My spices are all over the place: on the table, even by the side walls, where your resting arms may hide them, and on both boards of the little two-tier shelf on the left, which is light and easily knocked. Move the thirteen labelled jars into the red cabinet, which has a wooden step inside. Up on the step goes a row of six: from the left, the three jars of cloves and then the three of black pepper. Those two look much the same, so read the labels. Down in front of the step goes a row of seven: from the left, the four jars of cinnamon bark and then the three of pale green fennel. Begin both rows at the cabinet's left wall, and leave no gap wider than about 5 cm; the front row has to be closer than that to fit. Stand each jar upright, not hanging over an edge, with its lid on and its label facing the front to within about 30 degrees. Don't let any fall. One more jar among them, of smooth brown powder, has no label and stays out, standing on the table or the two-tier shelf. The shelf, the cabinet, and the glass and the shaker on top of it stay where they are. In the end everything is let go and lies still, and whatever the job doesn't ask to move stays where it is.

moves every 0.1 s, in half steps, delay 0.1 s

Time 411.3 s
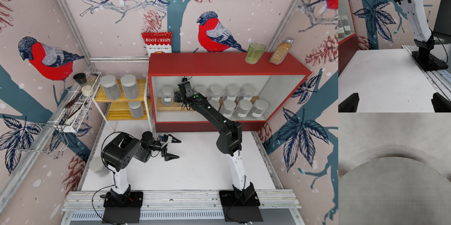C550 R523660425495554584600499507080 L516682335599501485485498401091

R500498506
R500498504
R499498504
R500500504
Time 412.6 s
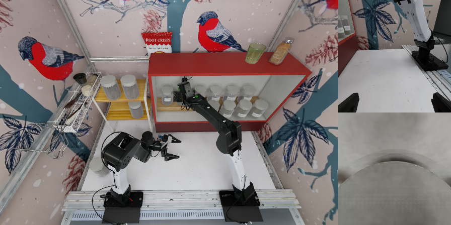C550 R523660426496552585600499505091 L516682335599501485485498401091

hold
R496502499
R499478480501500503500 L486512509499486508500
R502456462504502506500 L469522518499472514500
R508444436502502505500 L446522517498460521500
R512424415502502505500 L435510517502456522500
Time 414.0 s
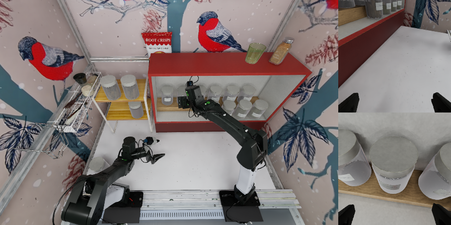C550 R531649402484553583598499520091 L486685340587527542544497410091

R557472443509462506500 L417510504486456525500
R550476440509460506500 L416500505489456523500
R546482439509458506500 L417496504487456523500
R546486439507458505500 L418490502487456521500
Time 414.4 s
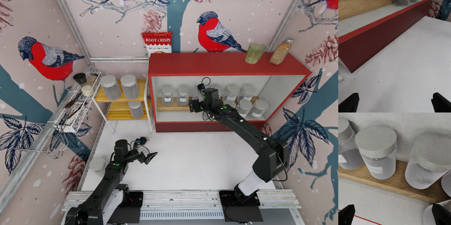C550 R543649395472553580595500532091 L473686341571538560565498424091

R545488436509456506500 L415490496486456520500
R544490433509456506500 L415494492484456519500
R541494430509456506500 L415492488483456517500
R541496430510456506500 L415490486483458517500
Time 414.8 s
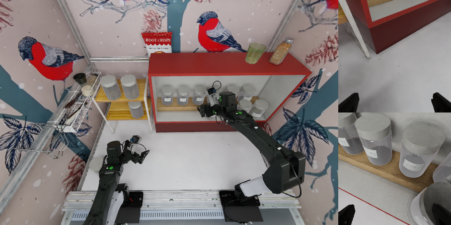C550 R555650388460552576589501546091 L459685341550549571582500443091

R538504427510456506500 L417488482483458517500
R539510423508454507500 L418486480483458515500
R539512423508456507500 L419488476481458514500
R539516423505460509500 L418488474480458512500
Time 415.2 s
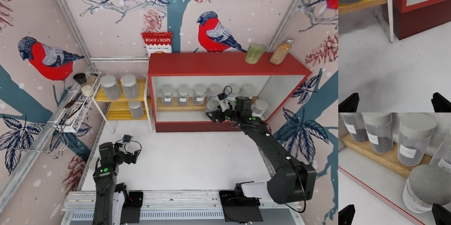C550 R564652382451549572583501556091 L447684339531557576592500461091

R538522420504462510500 L420486473478458511500
R536526420504464510500 L421486471478458511500
R535530422503466514500 L425486466477458508500
R535534423502466516500 L425486462478456506500
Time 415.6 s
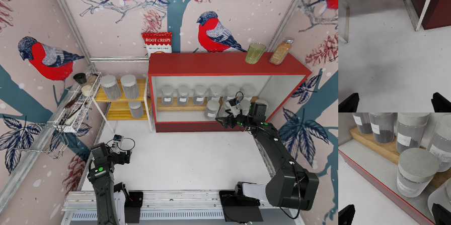C550 R578657375441545567576502565091 L433684335508569572599501488091

R538532431506470513500 L427484456480456503500
R543530440510474508500 L430484455478454500500
R518526454505476509500 L436482451481456499500
R492520460501480509500 L442480451481456499500
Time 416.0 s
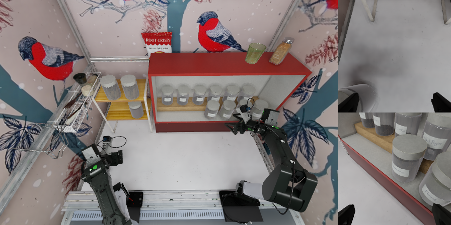C550 R590660370438542566572499569091 L420683328491577563599501513091

R473510466498482510500 L443480447483456500500
R471502469498486510500 L446478446486456499500
R474502473496488511500 L449480443487456499500
R476502473496490511500 L458482449490462498500
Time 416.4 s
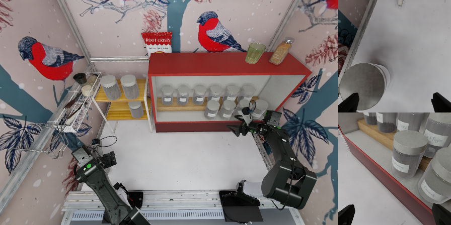C550 R589661369435541564569497572091 L411682320478583551593501537091

R479502477494492510500 L469482458492468499500
R485500483497496507500 L478490468494476498500
R491496490 L486496475496482499500
R493494495 L490500481498486499500
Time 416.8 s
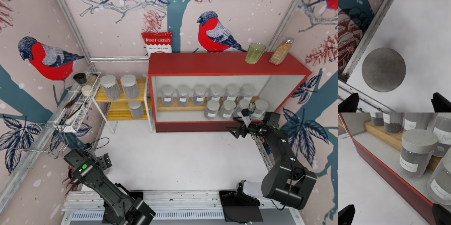C550 R587662366431539561567502574091 L407683314474586544587501549091

R498496499 L493500484500488500500
L494504487500488500500
R503500503 L495508485499488497500
R503500503 L495510485499488497500
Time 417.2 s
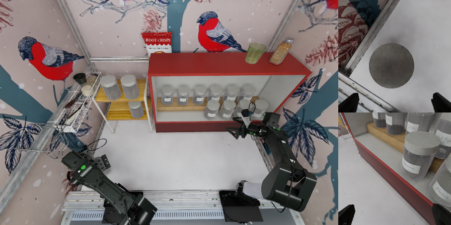C550 R586661365431539561566502575091 L405684312472587541584501555091

L494508487498490499500
L499506491498494499500
L500502496
hold
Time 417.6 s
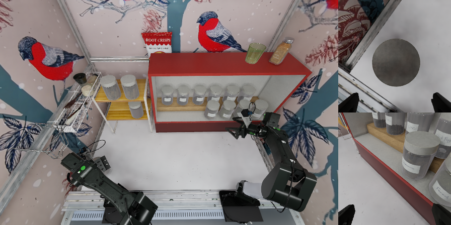C550 R586661365431539561567502575091 L405685310471587539582501557091

hold
hold
hold
L488518515505498504500
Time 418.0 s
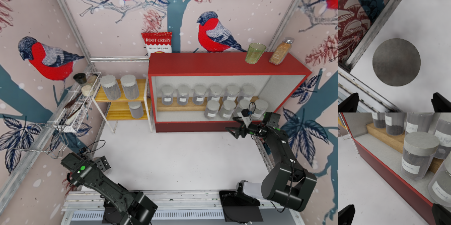C550 R586661366431538561567502575091 L405685310471588539582501557091

L473536530507498509500
L473550536506498507500
L472544538506500507500
L471530534507500509500
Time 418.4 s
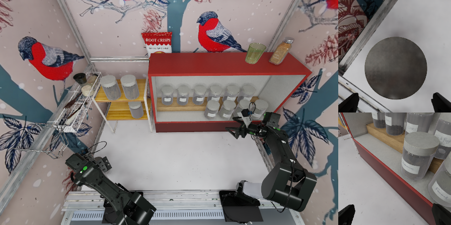C550 R586661366431538561567502575091 L404694313473588538581500558091

L471522529506500511500
L474516528506500511500
L476514527507500509500
L477514525505500509500
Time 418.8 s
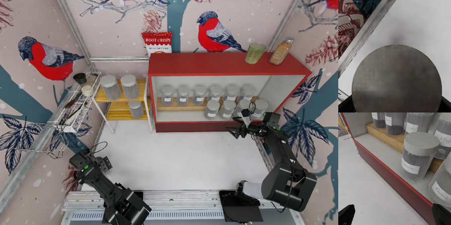C550 R586661366431538561567502575091 L402699315472588538581500558091

L479516526506500507500
L479518526506502507500
L481518527506502507500
L487520521502502505500
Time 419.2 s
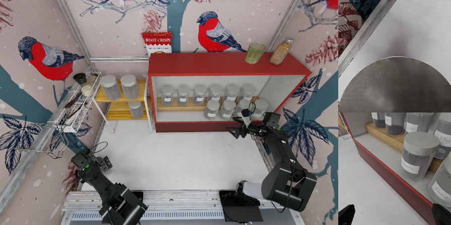C550 R586661366431539561567502574091 L400704317472588538581500559091

L493524519501502503500
L490508515
L486492514504500506500
L486482514506500507500
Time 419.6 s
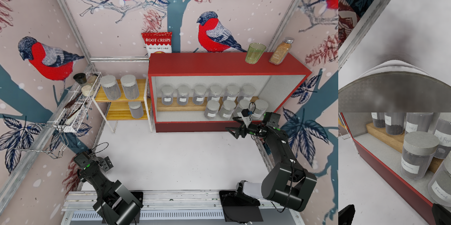C550 R586661366431539561567502574091 L399708318473589537581500559091

L487484512504500506500
L487484512504502506494
L489484513504502506494
L489482513504502506488
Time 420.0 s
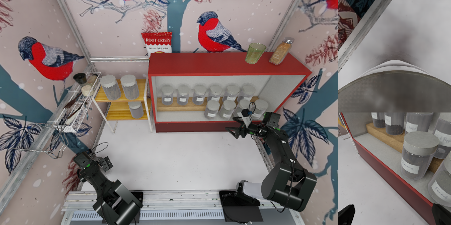C550 R586661366431539561567502574091 L399708318473589537581500559088

L489482513504502506488
L487484512504502506488
L489484511504502506488
L490486509504502506494
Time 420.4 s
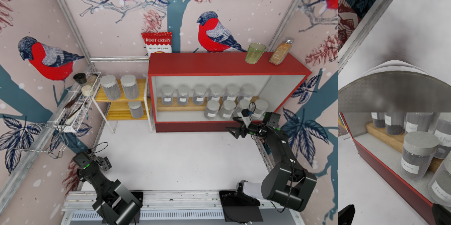C550 R586661366431539561567502574091 L399707319473589537581500559080

L493488508504502506494
L498480506503502503494
L503470503501502503504
L502458501
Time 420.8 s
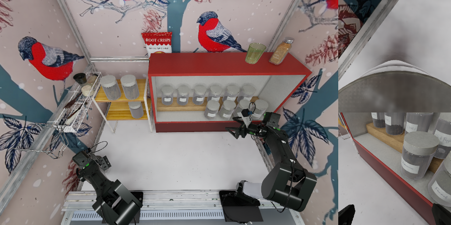C550 R586661366431539561567502574091 L398704320471587539581501558080

L505456493499498497500
L509476488496498494500
L512496485494498493500
L514510486494498493500
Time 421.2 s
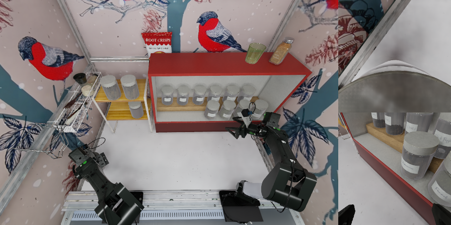C550 R586661366431539561567502574091 L397697321469586541581502558080

L513510488496498494500
L511508489
L508508490
L507508492
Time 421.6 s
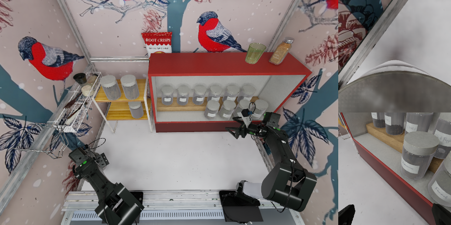C550 R586661366431539561567502574091 L397698320470587540581501558080

L507508494
L504506495
L504506495
L503506497
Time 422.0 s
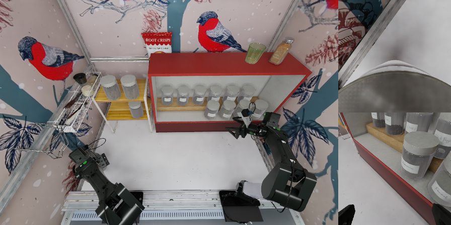C550 R586661366431539561567502574091 L398698320471587539581501558080

L501506496
L501506498
L501504498
hold
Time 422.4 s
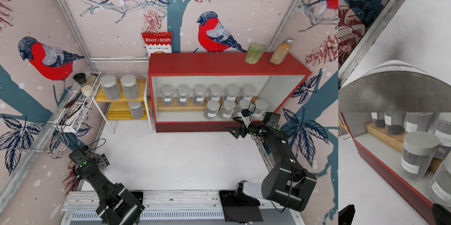C550 R586661366431539561567502574091 L398699319471588539581501559080

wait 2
L510488508500484500500
L519476516500466500500
L534474533499462502500
L538472541500460504500
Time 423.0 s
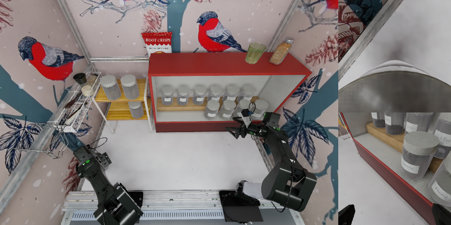C550 R586661366431539561567502574091 L402698321470588537578500562080

L537470543503460508500
L534474544503460508500
L538478541503462508500
L538480541503462508500
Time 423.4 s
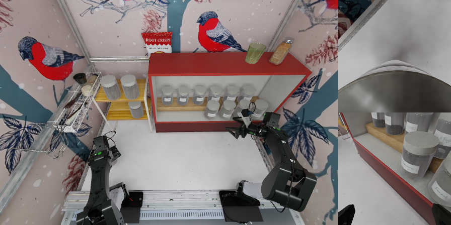C550 R586661366431539561567502574091 L414697331467589533572501570080

L540480540504464510500
L540480540504464510500
L541482538504466510500
L542484536504468512500
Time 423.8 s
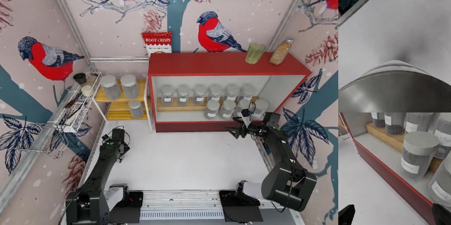C550 R586661366431539561567502574091 L424697338464589529565502576080

L542484534502468512500
L543486532501470513500
L543486532501470513500
L545488528500472515500
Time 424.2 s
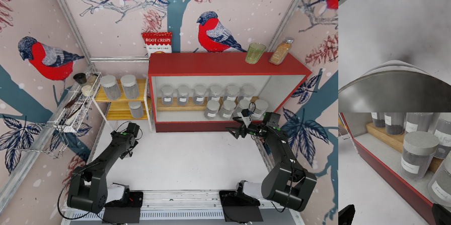C550 R586661366431539561567502574091 L433697344461589526558502581080

L545490527500474515500
L544492524498474516500
L545492522498474516500
L543492521497476518500
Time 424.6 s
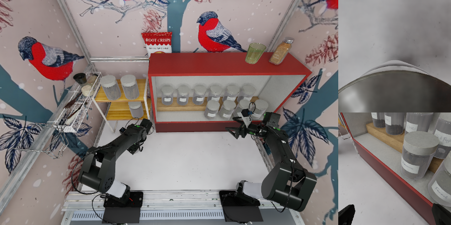C550 R586661366431539561567502574091 L446698352458588521548502588080

L546494520497478518500
L546496520495480517500
L546500520495482517500
L543502517494484515500
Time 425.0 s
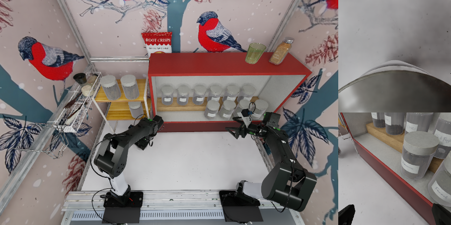C550 R586661366431539561567502574091 L458699358456588518540501592080

L526502506494488515500
L517504500491490516500
L510508496491492516500
L512510496490496515500
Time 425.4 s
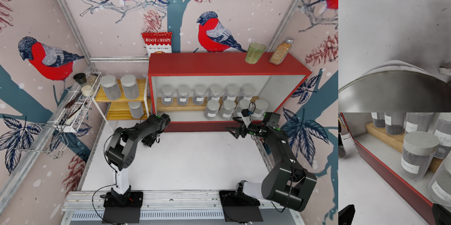C550 R586661366431539561567502574091 L464701363455588516534500594080

L509510493490498513500
L500504489490500513500
L496504490491500512500
L495506491494500510500
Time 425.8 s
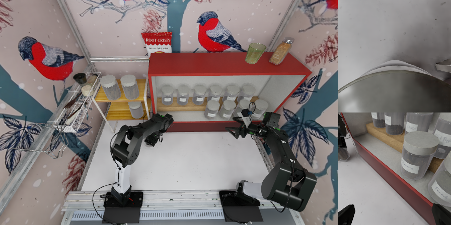C550 R586661366431539561567502574091 L467703364454587516533500594080

L496510494494500509500
L499512497495500507500
L498516499496500505500
L497516497496500505500
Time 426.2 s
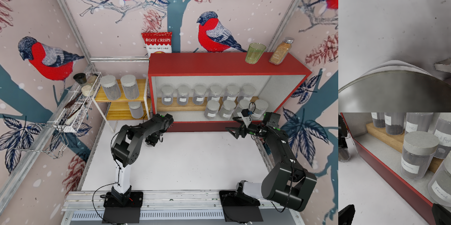C550 R586661366431539561567502574091 L468705365455588516532498595080

L494512493495500507500
L492510488492500510500
L489508485491502512500
L487508484490502513500
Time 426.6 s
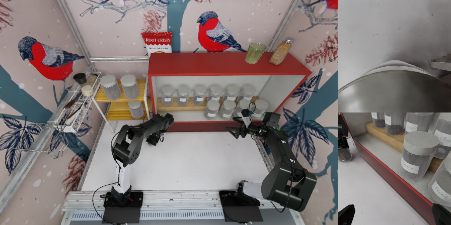C550 R586661366431539561567502574091 L469705366457589518531496595080

L487508484490502513500
L484506485491502512500
L485500488494502510500
L490494492497502507500
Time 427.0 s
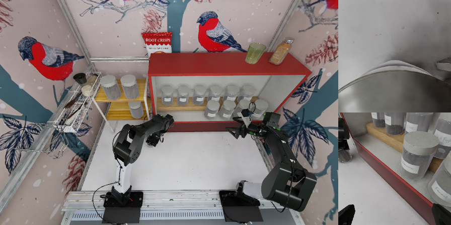C550 R586661366431539561567502574091 L468707365455588515531500595080

L491494494498502506500
L494496498
hold
hold
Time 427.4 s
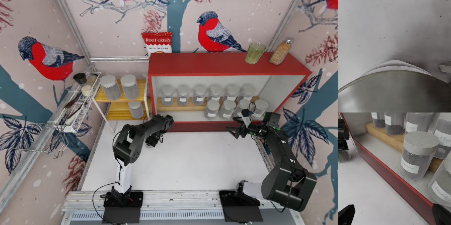C550 R586661366431539561567502574091 L467706364453587514531502595080

hold
hold
L502498501500500500514
L502498501500500500512
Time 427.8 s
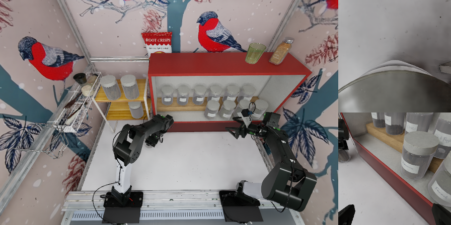C550 R586661366431539561567502574091 L467706364453587514531502595081

L502500501500500500509
L504500501
L506500502
L506500502
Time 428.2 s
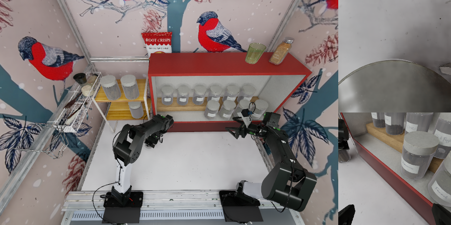C550 R586661366431539561567502574091 L466706364452586514532502595091

L511474504504500495500
L516446504507500492500
L516440502507500492500
L512440496507500494500
L507446492504498495500
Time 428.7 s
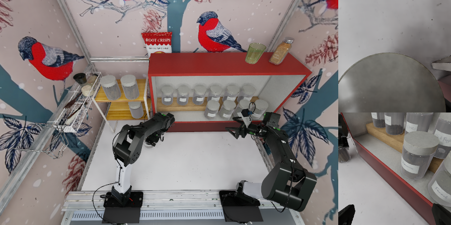C550 R586661366431539561567502574091 L469700365453587517533500594091

L504450491502498494500
L502450490
L499450487501496496500
L500442485500496496500
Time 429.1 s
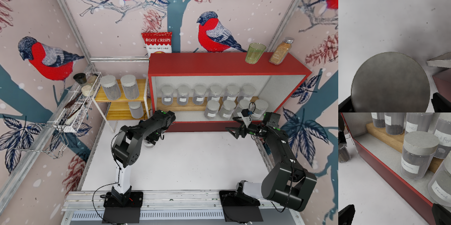C550 R586661366431539561567502574091 L469696364453587517533500594091

L500438483499496497500
L507426494505500498500
L512420503510504496500
L511438500513516501500
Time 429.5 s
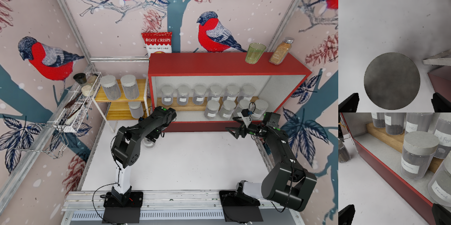C550 R586661366431539561567502574091 L471686365454587518534499594091

L507458494514524508500
L505474483514534514500
L507486481515540517500
L510492485519542516500
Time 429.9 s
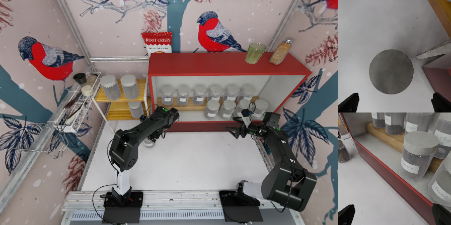C550 R586661366431539561567502574091 L472682362452584527545498589091

L514492491522544515500
L514494491525542514500
L517496490525542514500
L515500489525542512500
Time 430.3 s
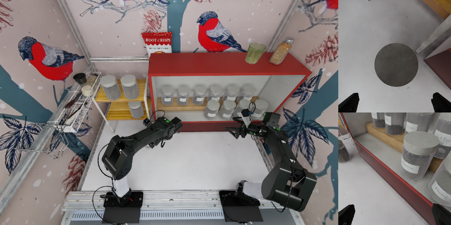C550 R586661366431539561567502574091 L474684356452576544567499574091

L516502487526542510500
L515506489526542510500
L518506492527540508500
L516500502523528503500
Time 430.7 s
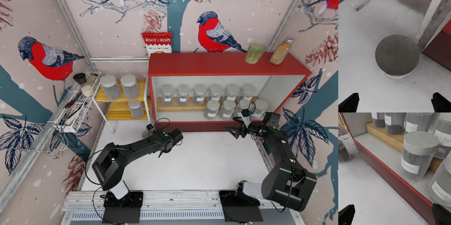C550 R586661366431539561567502574091 L475687350458569559582501557091

L512500509519520501500
L504500512515514500500
L500504506513512501500
L499504504510510502500
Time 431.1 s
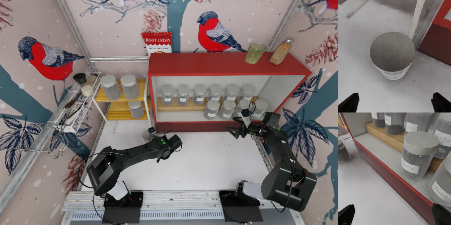C550 R586661366431539561567502574091 L475689350461565565587502549091

L500502504511510500500
L497504503511510500500
L496506500511510500500
L500500504510506497500
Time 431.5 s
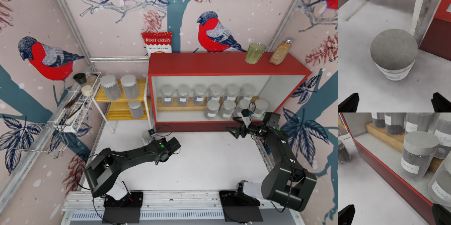C550 R586661366431539561567502574091 L474692349462563568589504545091

L506494507510504496500
L505490509509502495500
L504492506509500495500
L502492505509500495500
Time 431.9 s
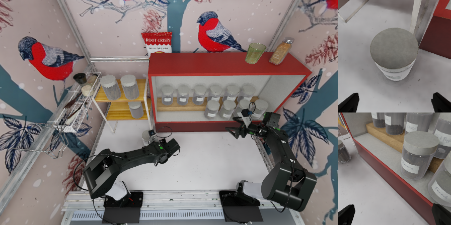C550 R586661366431539561567502574091 L474692349463563569590505544091

L502492505509500495500
L500494504506500496500
L501496503
L501498503
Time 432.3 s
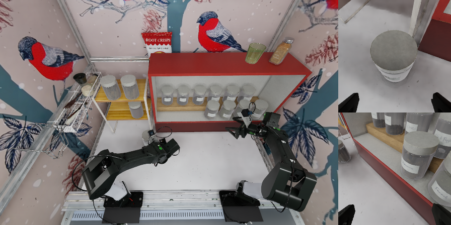C550 R586661366431539561567502574091 L474691349464561571590502544091

hold
hold
hold
L508496512513508501500
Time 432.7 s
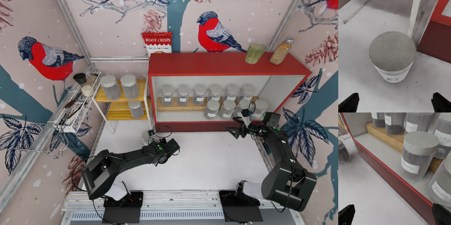C550 R586661366431539561567502574091 L474691349464561571590501544091

L516492524528516500500
L512498520533520503500
L507502516535522503500
L504500512533520503500
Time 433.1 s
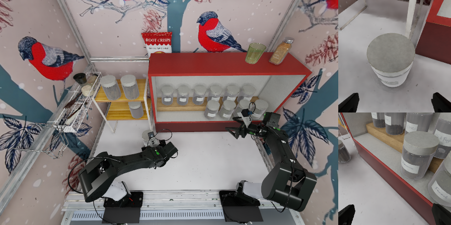C550 R586661366431539561567502574091 L473694350469552580593501536091

L506498511530518501500
L510492513529514498500
L512490513527514496500
L510492513523512496500
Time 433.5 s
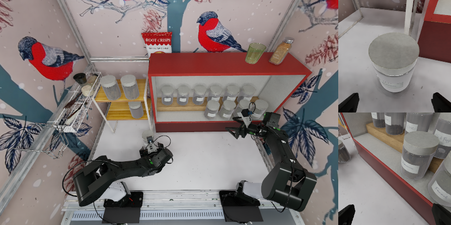C550 R586661366431539561567502574091 L471696349473542586596502529091

L508494512521512495500
L507492514519510495500
L506494513517508494500
L507496514515508495500
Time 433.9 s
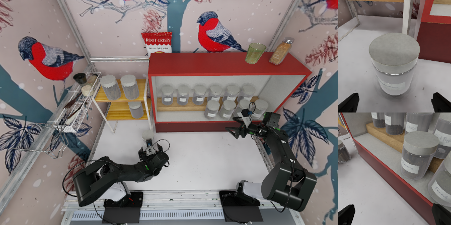C550 R586661366431539561567502574091 L470698349478534591597501523091

L507498516513508494500
L509498516511510494500
L510496517512512492500
L512502518509514493500
